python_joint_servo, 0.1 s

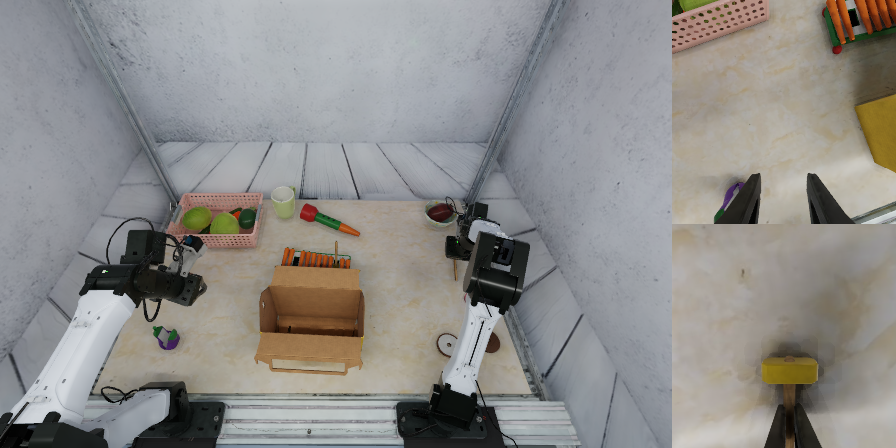R joints -19 130 94 -35 -3 -9, 478 -460 15, 33 -6 -94, -17 -99 0, 6. L joints 1 60 57 -59 10 18, 248 280 199, 47 -16 -87, -33 -94 0, 34. Camera -145 -56 875, 66 0 -75, 0 -100 1
right.servo_j([-0.331, 2.262, 1.643, -0.616, -0.055, -0.154])
right.gripper.move(0.006)
left.servo_j([0.022, 1.046, 0.999, -1.032, 0.173, 0.315])
left.gripper.move(0.034)

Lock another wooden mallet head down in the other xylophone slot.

right.servo_j([-0.330, 2.211, 1.703, -0.714, -0.070, -0.139])
right.gripper.move(0.000)
left.servo_j([-0.094, 1.086, 1.068, -1.029, 0.088, 0.193])
left.gripper.move(0.035)
